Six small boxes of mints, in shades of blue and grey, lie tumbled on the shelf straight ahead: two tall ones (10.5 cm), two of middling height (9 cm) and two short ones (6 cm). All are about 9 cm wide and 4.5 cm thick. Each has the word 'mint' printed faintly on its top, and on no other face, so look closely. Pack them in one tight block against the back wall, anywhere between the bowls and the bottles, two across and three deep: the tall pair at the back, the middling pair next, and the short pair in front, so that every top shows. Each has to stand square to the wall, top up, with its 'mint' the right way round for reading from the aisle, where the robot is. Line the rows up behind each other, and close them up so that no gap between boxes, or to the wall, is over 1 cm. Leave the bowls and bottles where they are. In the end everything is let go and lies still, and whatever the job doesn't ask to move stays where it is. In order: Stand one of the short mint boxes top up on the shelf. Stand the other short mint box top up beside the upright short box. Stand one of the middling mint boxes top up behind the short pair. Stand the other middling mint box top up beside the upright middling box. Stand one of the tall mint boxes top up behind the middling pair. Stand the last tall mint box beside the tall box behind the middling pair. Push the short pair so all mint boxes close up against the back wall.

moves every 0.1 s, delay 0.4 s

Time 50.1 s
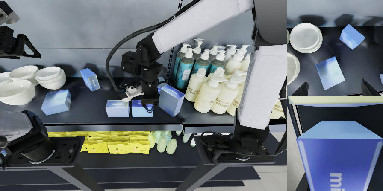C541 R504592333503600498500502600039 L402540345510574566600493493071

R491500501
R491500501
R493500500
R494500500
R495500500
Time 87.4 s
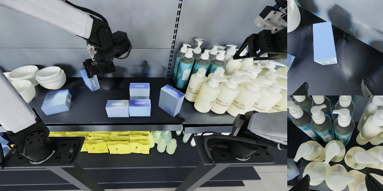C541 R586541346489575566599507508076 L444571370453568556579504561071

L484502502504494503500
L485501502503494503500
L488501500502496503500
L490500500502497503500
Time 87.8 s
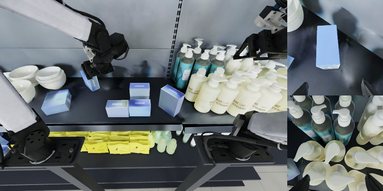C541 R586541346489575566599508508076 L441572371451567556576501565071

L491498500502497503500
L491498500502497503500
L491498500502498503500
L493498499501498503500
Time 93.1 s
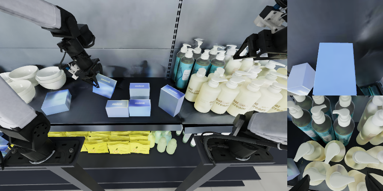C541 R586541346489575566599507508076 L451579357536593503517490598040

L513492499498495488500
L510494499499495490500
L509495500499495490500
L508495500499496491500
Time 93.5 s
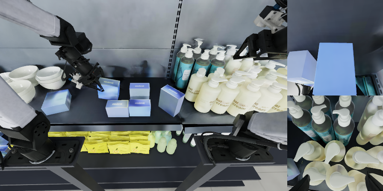C541 R586541346489575566599507508076 L455581354551586499508497600040

L507495500498496491500
L507496501499496492500
L506495502499497494500
L506494502499497495500
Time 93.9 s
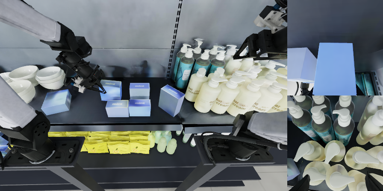C541 R586541346489575566599507508076 L457583352558582499504499600040

L505493503499498496500
L504493503500498496500
L504493503500498496500
L504492503500498496500
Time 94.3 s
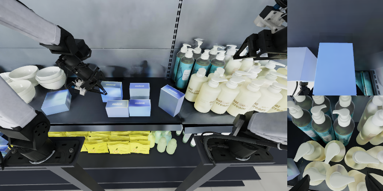C541 R586541346489575566599507508076 L458583352561580499502500600040

L503493503500498497500
L502494503
L501495503
L501496503
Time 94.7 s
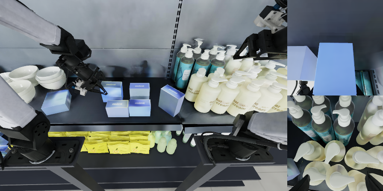C541 R586541346489575566599507508076 L459583352562578499501501600040

L501496503
L500496503
L500497502
L500497503
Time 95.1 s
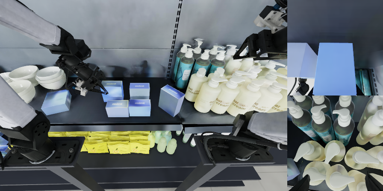C541 R586541346489575566599507508076 L459583352563577499500502600040

L500497502
L500497502
L500497502
L500498502
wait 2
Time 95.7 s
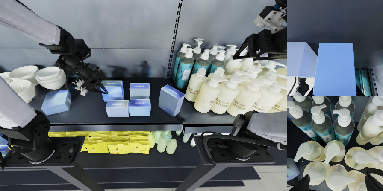C541 R586541346489575566599507508076 L459582352563577499500501600040

hold
hold
L506504500
L511507501501500499500
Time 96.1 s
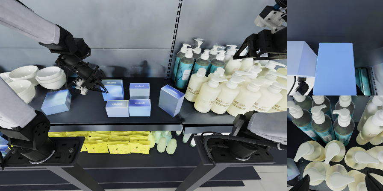C541 R586541346489575566599507508076 L459582352564577500500500600040

L511508499
L512511492496501500500
L512514489495501500500
L512516489495501500500
L510518487494500500500
L509520486492500501500
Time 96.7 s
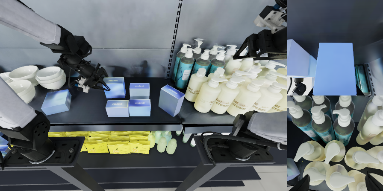C541 R586541346489575566599507508076 L461581356565576505499495600040

L509520486492500501500
L509520487492501501500
L506519486493501502500
L504518486493501502500
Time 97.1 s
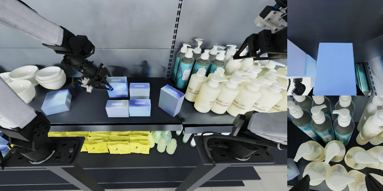C541 R586541346489575566599507508076 L464581357566575506499492600040

L503517487493501502500
L502517487493501502500
L502517487494501502500
L502516487494501502500
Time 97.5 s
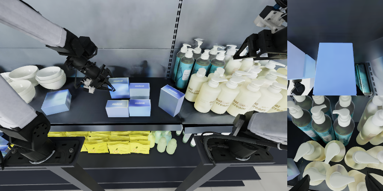C541 R586541346489575566599507508076 L466582356566575505499494600040

L501513489495500502500
L500508494497500501500
L499504498
L499502499
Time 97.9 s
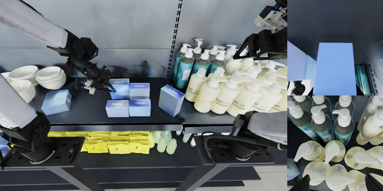C541 R586541346489575566599507508076 L467584355566575504500496600040

hold
hold
hold
hold
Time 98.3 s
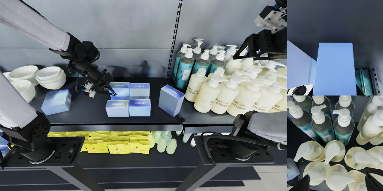C541 R586541346489575566599507508076 L467586353565576501500499600040

L500500501500500500532
L500500501500500500532
L500500501500500500517
hold
hold
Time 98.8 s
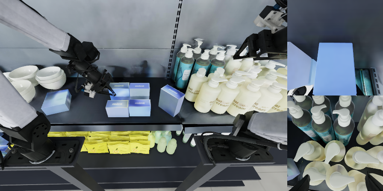C541 R586541346489575566599507508076 L467586353565576501500499600055

hold
L492488505502499500500
L484476509504498500500
L476465510506498499500
L473456513509499499500
L470458507509504501500
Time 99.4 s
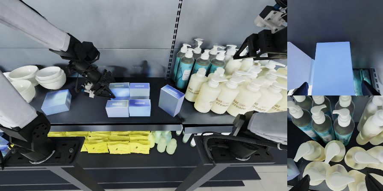C541 R586541346489575566599507508076 L467586353565576500500500600071

L467464502509508503500
L475474503510509503500
L478487502513514507520
L478497497513518512520
